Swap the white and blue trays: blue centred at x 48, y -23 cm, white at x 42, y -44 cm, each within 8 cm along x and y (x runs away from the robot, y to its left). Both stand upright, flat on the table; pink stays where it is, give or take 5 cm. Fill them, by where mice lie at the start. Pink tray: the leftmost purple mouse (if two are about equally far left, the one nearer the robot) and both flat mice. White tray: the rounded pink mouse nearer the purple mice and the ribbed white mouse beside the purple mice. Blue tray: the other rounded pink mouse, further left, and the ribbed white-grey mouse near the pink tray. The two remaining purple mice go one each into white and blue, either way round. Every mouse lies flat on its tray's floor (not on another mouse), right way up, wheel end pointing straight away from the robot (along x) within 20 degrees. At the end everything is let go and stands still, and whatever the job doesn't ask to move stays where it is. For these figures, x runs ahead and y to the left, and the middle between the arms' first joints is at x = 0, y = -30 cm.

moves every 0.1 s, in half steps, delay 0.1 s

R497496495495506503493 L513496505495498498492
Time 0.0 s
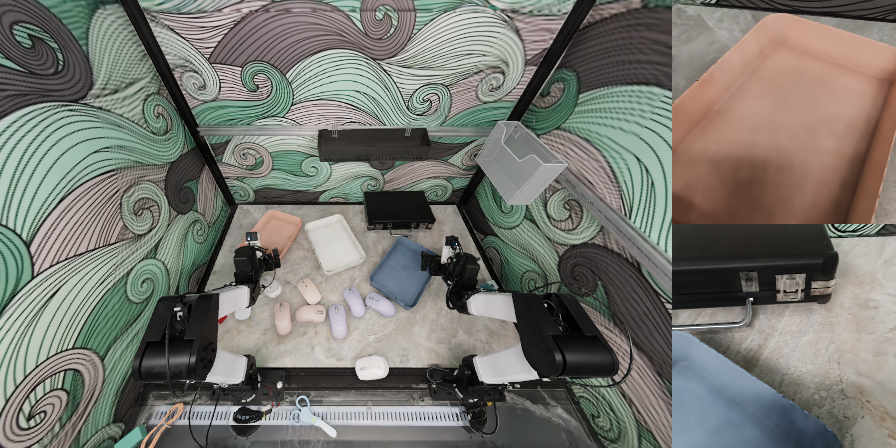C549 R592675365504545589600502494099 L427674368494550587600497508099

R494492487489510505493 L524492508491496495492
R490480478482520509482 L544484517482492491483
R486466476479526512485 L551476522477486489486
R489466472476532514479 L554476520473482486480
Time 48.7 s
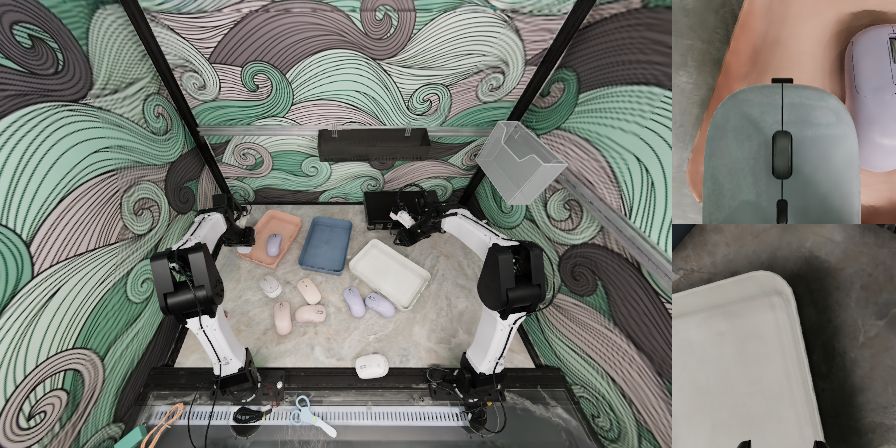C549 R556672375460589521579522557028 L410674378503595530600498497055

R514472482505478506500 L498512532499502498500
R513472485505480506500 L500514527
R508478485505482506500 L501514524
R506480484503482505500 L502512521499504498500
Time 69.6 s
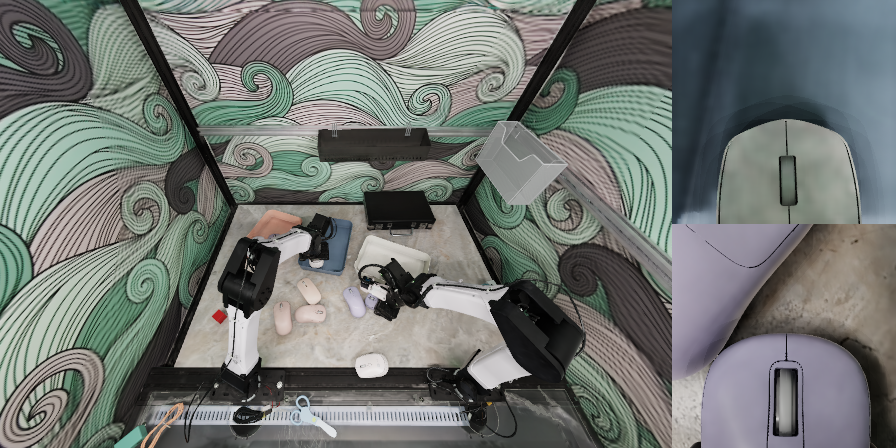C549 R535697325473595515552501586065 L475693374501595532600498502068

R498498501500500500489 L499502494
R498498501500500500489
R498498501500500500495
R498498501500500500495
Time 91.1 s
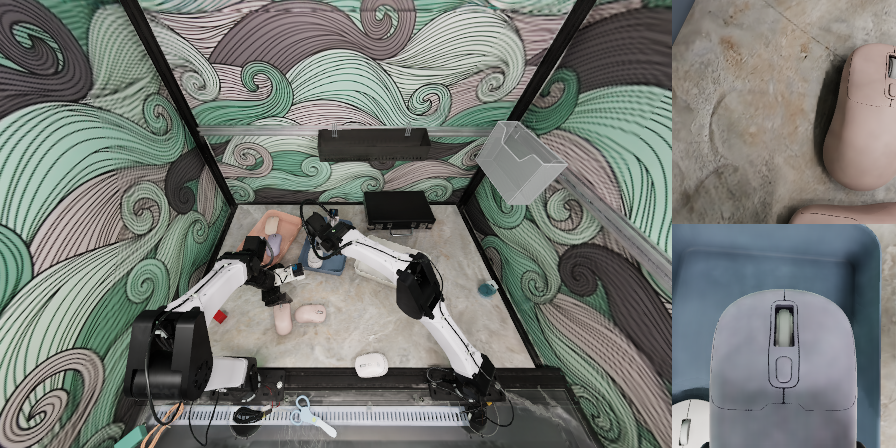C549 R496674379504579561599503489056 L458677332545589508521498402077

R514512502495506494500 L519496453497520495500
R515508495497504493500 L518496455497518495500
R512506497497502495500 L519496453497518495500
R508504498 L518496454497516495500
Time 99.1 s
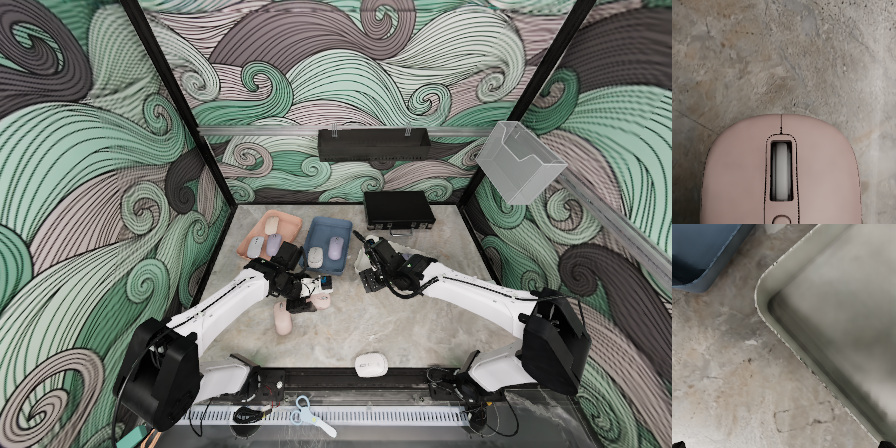C549 R530671339482589543591499541081 L481673321546589501508496400058

R546512431488462497500 L567486579502440499500
R549514427488460497500 L569492587504436498500
R550514425487460495500 L571490592507434497500
R551514422487460495500 L572486594509434496500
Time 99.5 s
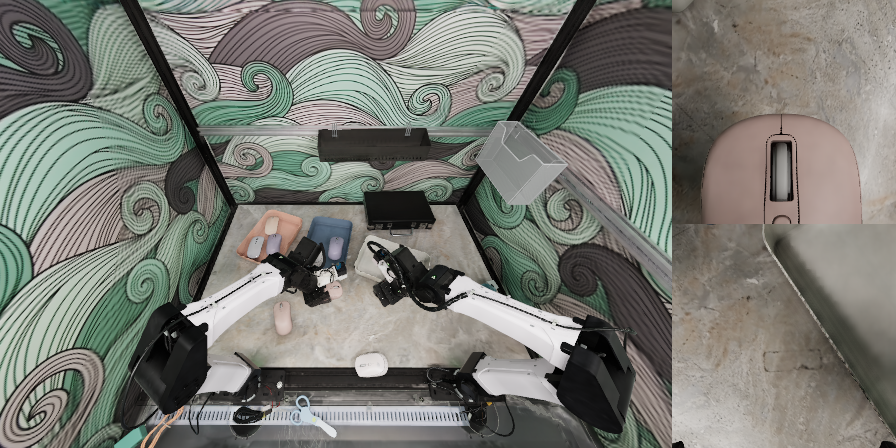C549 R539670329477590538584499554082 L491672328542590509532494406058

R548514421486460494500 L573486596511434495500
R550518420486460494500 L573488596511434495500
R551520417485460492500 L572492594511434495500
R553520417485460492500 L571494592511434495500
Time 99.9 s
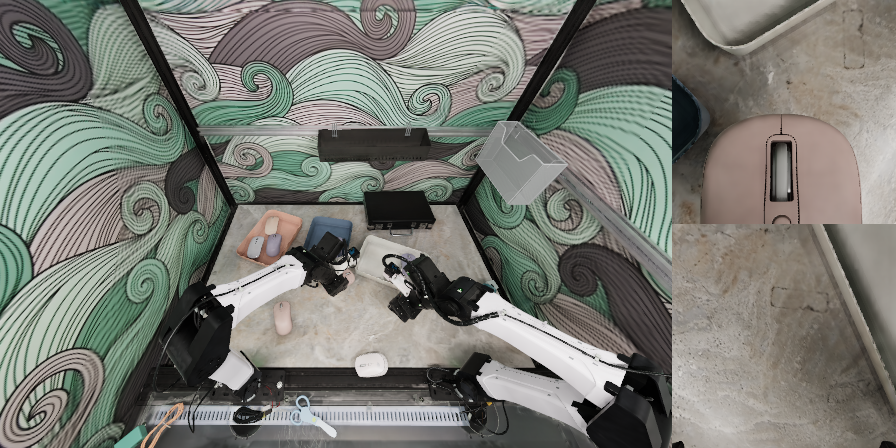C549 R547670319474591532574498567082 L501672338536591520557496418058

R552518415485460492500 L571496590513434494500
R536516436484468494500 L570498588513436494500
R517516456485478496500 L567502588511436495500
R503516474486484498500 L566506586509436496500
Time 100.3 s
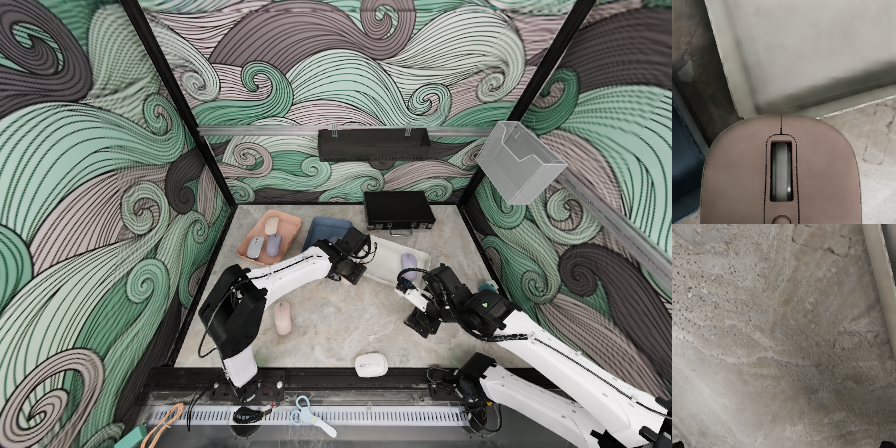C549 R555670310473593526564497577082 L513672348529591531578497437058

R496514482488490499500 L562512581508436498500
R496512487489492501500 L534510557506452499500
R495512489490494503500 L526514549507454501500
R496510491492496502500 L522512545505458502500
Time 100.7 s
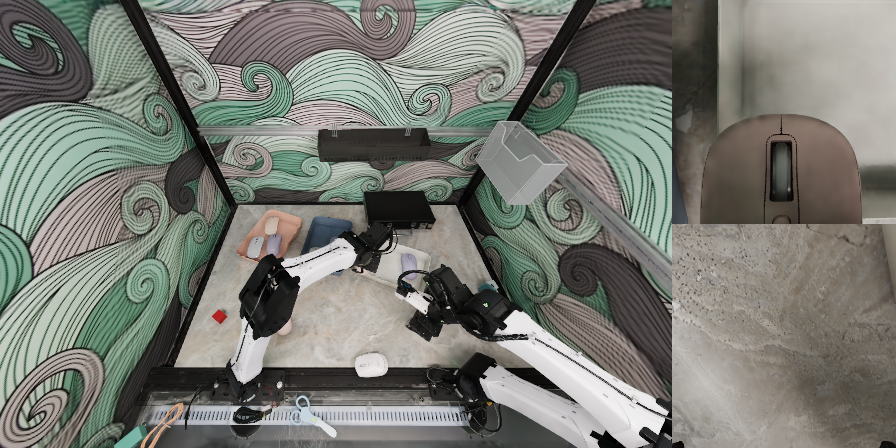C549 R555671308473594523560498580082 L523673357521590538591496459058

R497506495495498503500 L532512553507458501500
R498504496 L518516538505470502500
L511518528504474505500
L509516527504476505500
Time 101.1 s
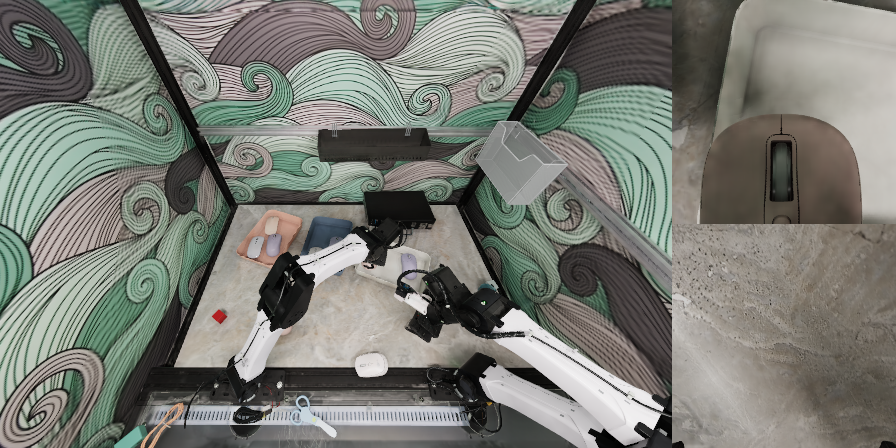C549 R554672307472594520559501581082 L528674362515590541596496474058

L516512532506478504500
L512514530506480504500
L510516524504482505500
L507516523504482505500
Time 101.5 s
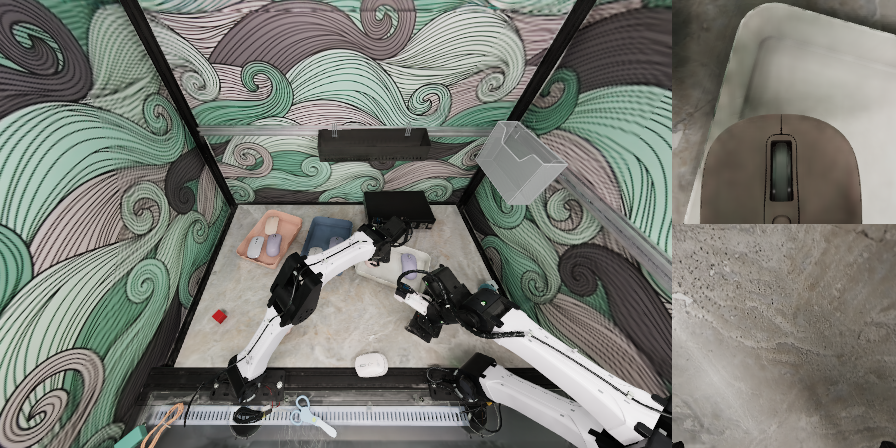C549 R554672307472594519559501581082 L530674364511590543598496483058

L507516523506484504500
L507518523506484504500
L505518520507488505500
L502516519506492504500
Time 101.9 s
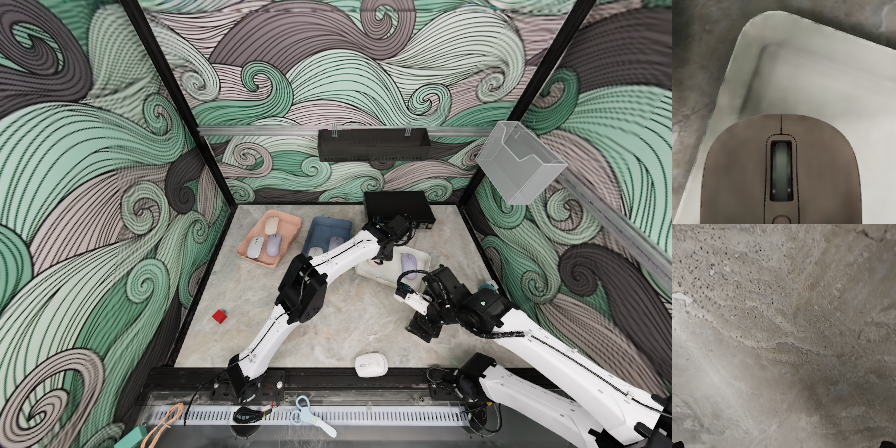C549 R554672307472594519559501581082 L532675366508590543599496489058

L498514514505494506500
L498512514506496504500
L499512516506496504500
L499514516506496504500
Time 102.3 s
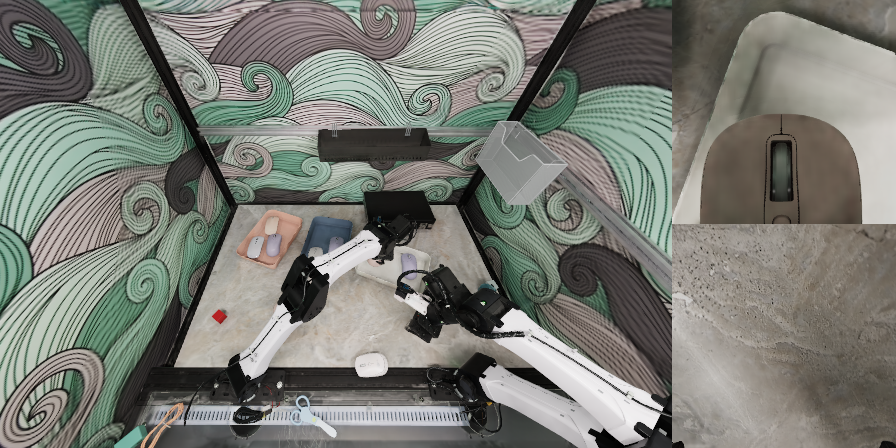C549 R554672307472594519559501581082 L532675366507590543599497490058

L500514513506496504500
L503508512
L504498509
L505490506
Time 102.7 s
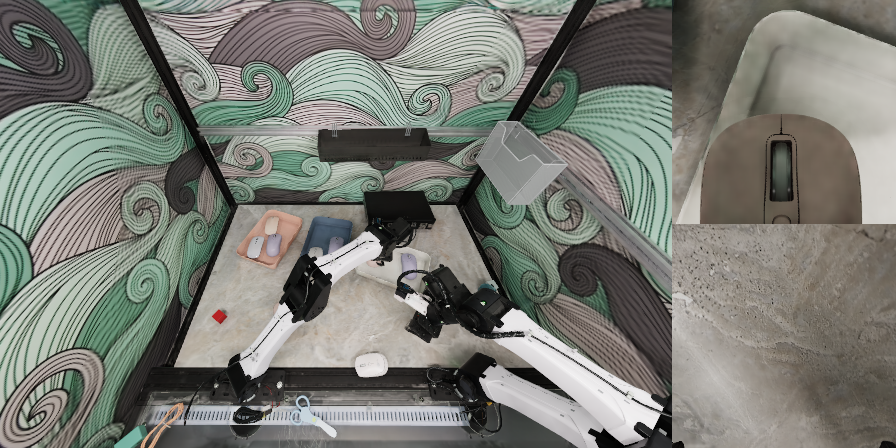C549 R554672307472594519559501581082 L531678367504590544600500492058

L506490504
L504492500
L502496499
hold
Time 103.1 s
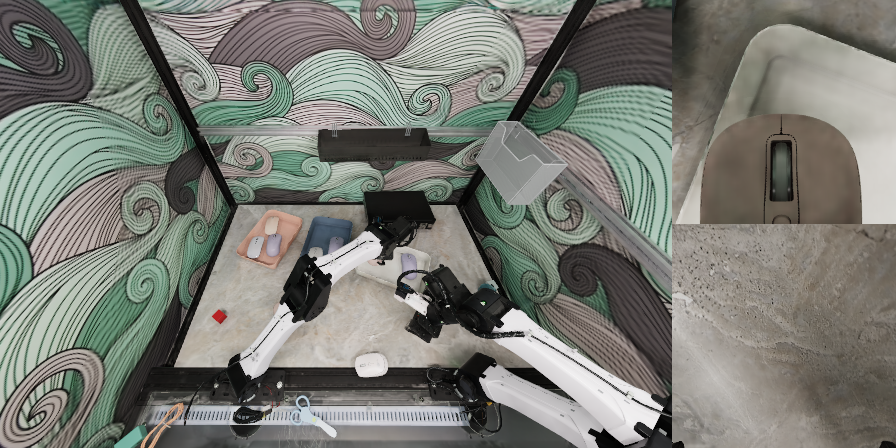C549 R554672307472594519559501581082 L532677368505589546600499492058

hold
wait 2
L494524501
L490550503
L490562503
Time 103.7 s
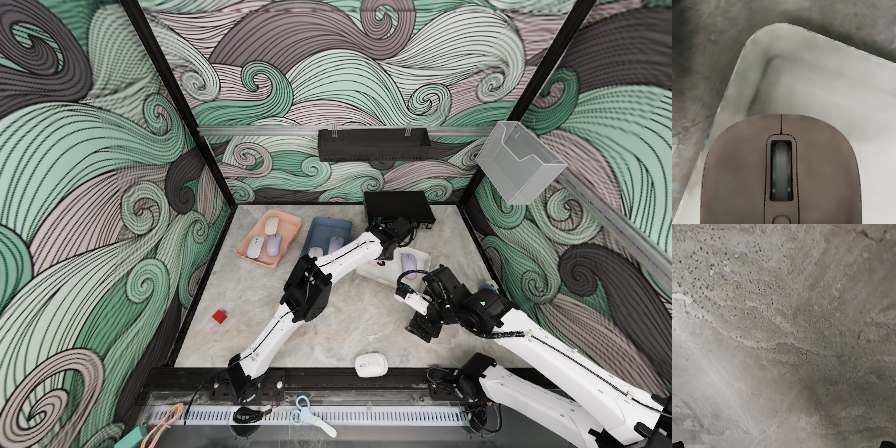C549 R554672307472594519559501581082 L532679368504589546600499492058

L499550503
L507528510505502493500
L508512512505502493500
L504512509504502494500
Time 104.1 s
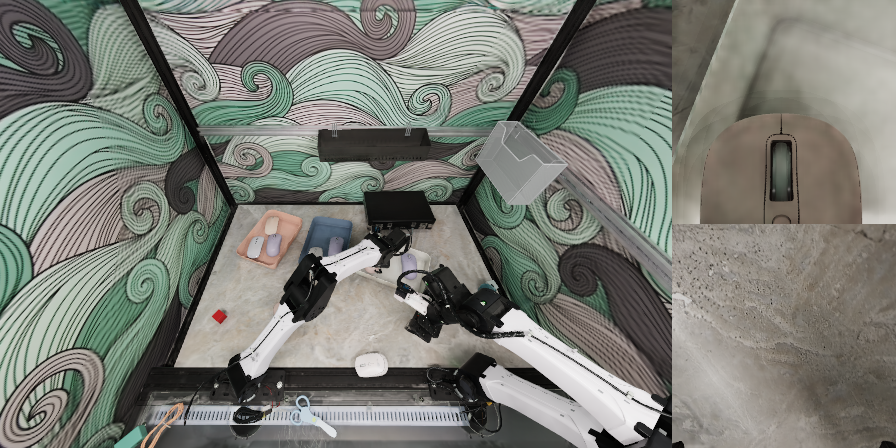C549 R554672307472594520559501581082 L531689367503590544600501492058

L503510507
L500516504
L500514504
L500514504
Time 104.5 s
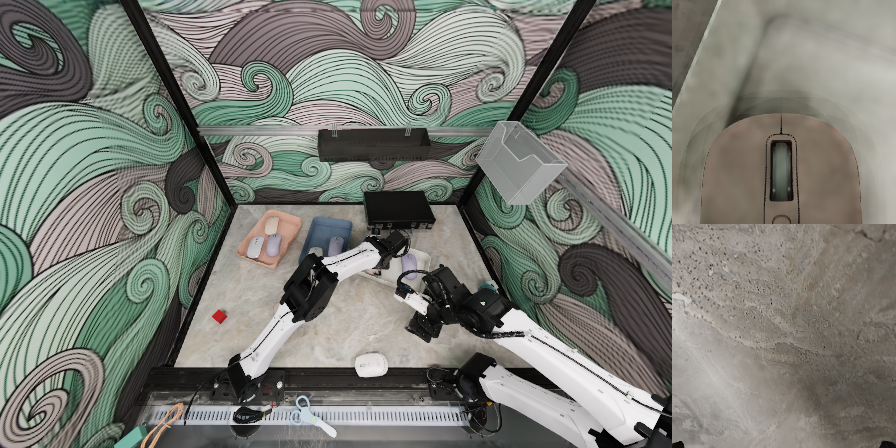C549 R554672307472594520559501581082 L532692367505589546600499492058

L497518504
L496522502
L494520501
L494516501
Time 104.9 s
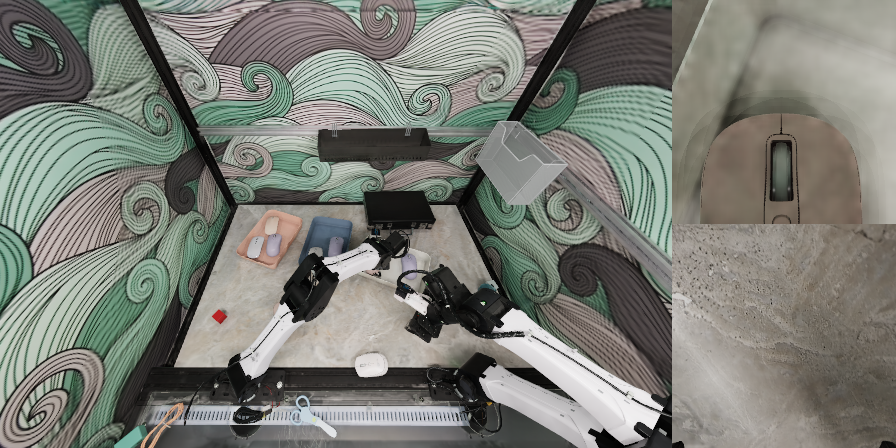C549 R554672307472594520559501581082 L532693368506588547600498492058

L494514501
L494512501496502502514
L494512501496502502509
L494512501
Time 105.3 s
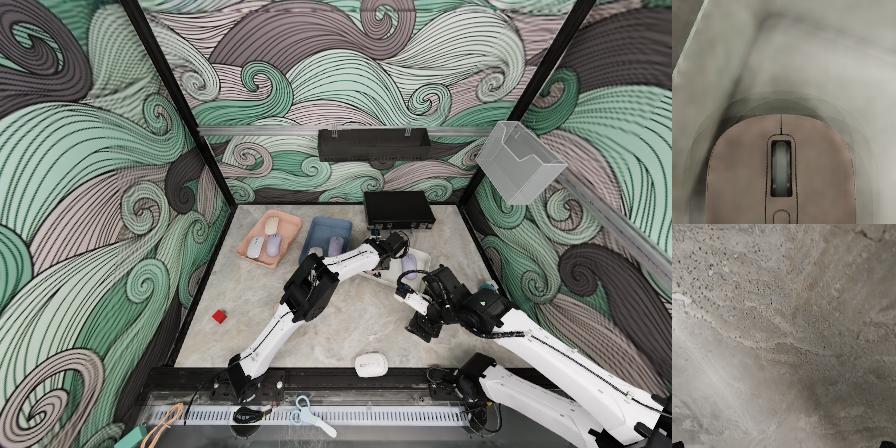C549 R554672307472594520559501581082 L532693368506588547600497492065

L493512499
L493512499
L495512498
L498510496
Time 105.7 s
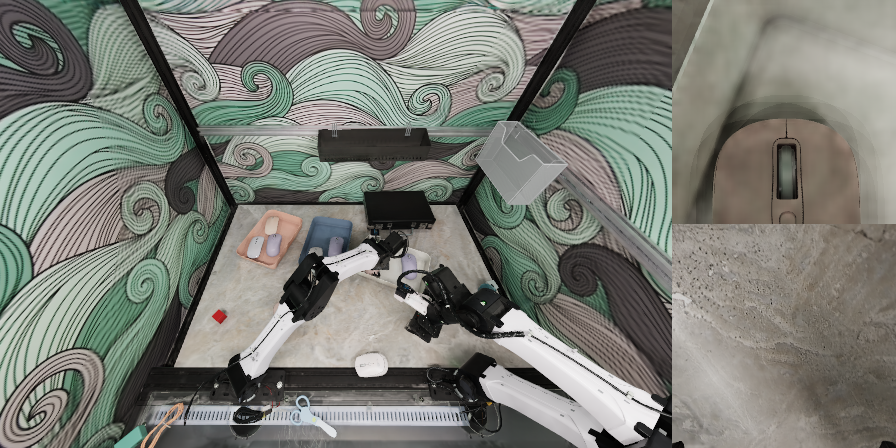C549 R554672307472594520559501581082 L531694368506588546600498492067

L500508496
L500508496
L498506496
L498506496
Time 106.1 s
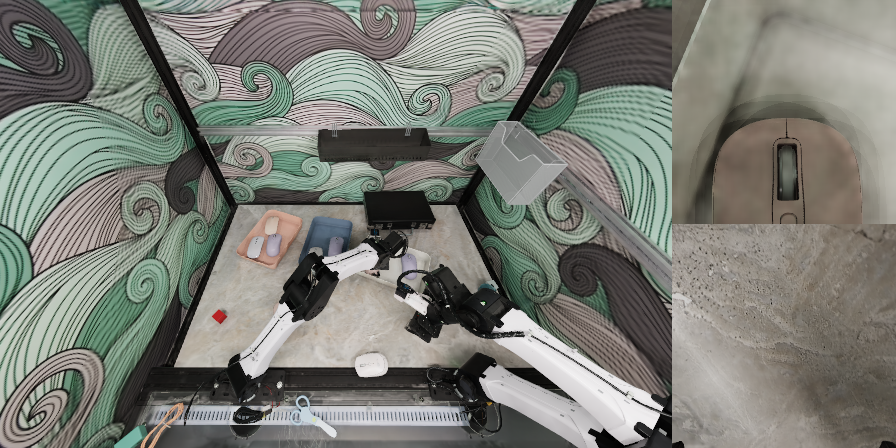C549 R554672307472594520559501581082 L531694368506589546600497491067

L499504498
hold
hold
hold
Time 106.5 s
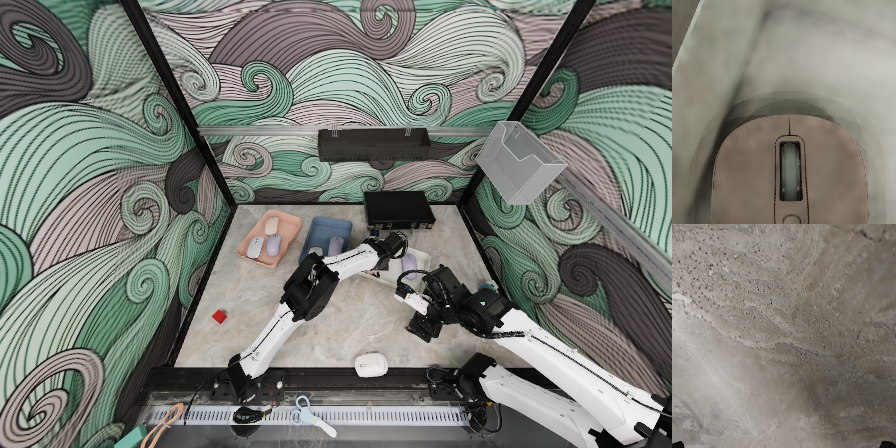C549 R554672307472594520559501581082 L531695368506589545600498491067

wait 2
R495502494499494498500 L502472499
R489502487499490498500 L502448499
R481504478499482498500 L503418501
R474506470499476498500 L504396503
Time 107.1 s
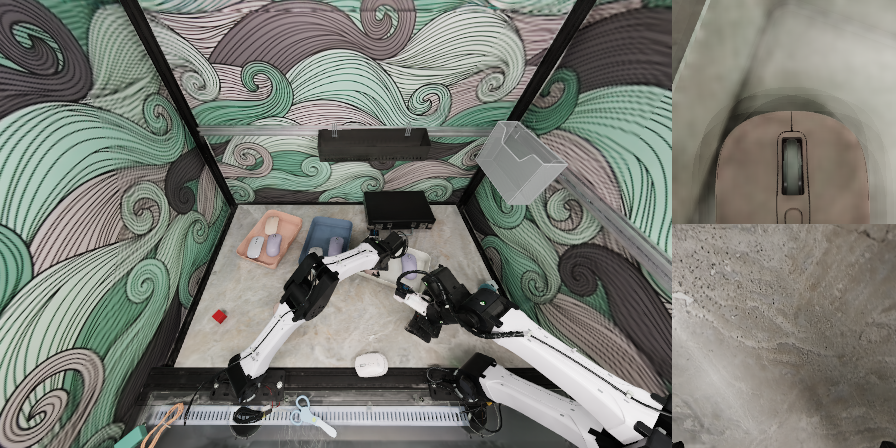C549 R554673307472594519558501581082 L531695367504590544600499491067

R478506473499478498500 L503402501
R476506469499476498500 L492406493
R473506467500472500500 L484410486502496499500
R467508460500466500500 L466412472502494499500
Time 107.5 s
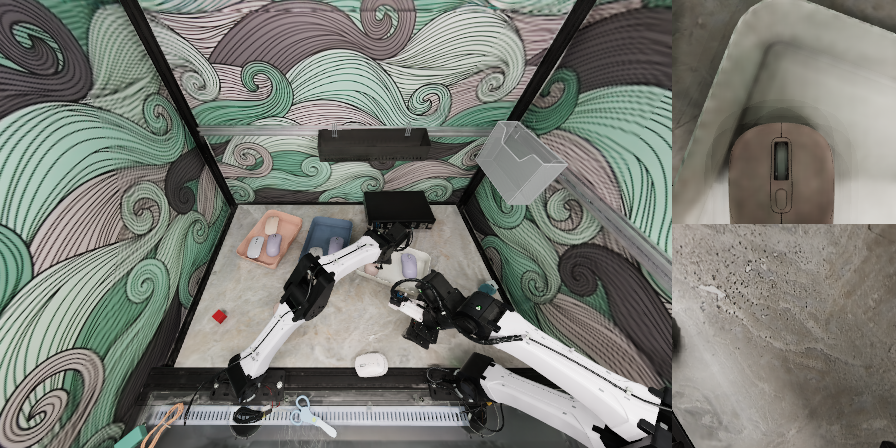C549 R550673302471594515548501588082 L531685368504590544600500491067

R467508460500464500500 L458406465506490495500
R465506459500464500500 L445414456507486492500
R463506460500464500500 L439430452509484491500
R464508458500464500500 L438452455510482493504
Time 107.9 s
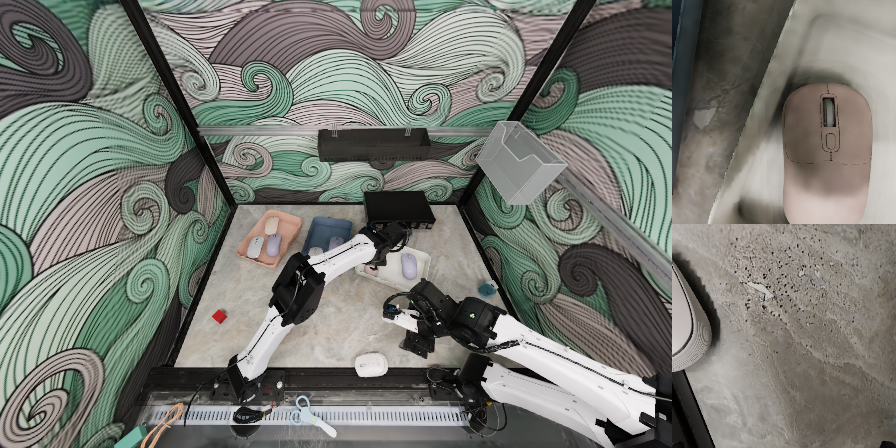C549 R545675296470595510533501594082 L523678361500591541600502495067

R465508459500464500500 L441464457512482492500
R465508459500464500500 L445466460514482491505
R465506459498464501500 L447464459514482489500
R463506460498464501500 L448460461516482488500
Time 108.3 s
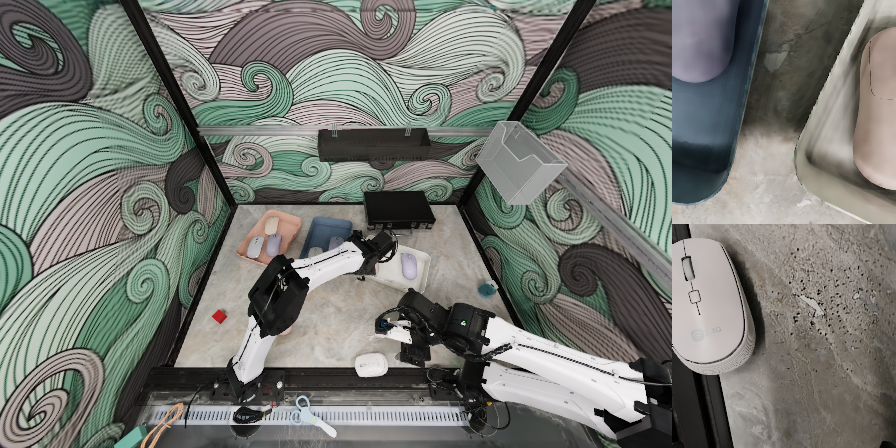C549 R539676290470595505516500599082 L511678352496592540600504501072

R462502458499464503500 L447462464516482488500
R459500457499464503500 L447466464515482490500
R458498458500464504500 L443470461514482491500
R466494472500474504500 L442472459514482491505
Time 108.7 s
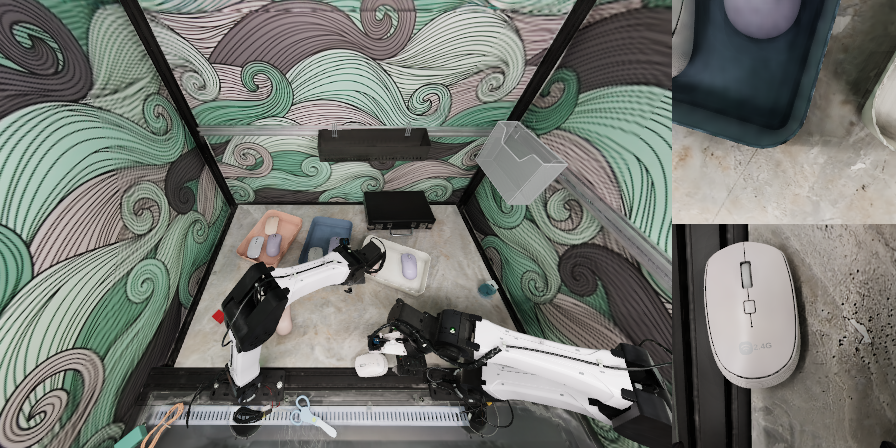C549 R535679284472596499500501600082 L501678343494591541600503508073

R475488485499482507500 L441474457514482491505
R479482494500490509500 L440474458514480491505
R482482495499492507500 L440478458512480492500
R484482494499492507500 L439480456513482494500
